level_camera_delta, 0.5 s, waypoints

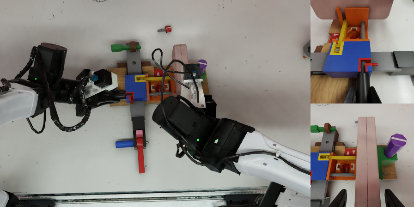R 97 735 250, -6 70 71, 100 0 8, 53. L -71 801 275, 86 50 7, 8 0 -100, 17. Camera 854, 4 95 31, 100 -4 0

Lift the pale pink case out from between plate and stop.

R500508500498500499499 L500500500500500500483
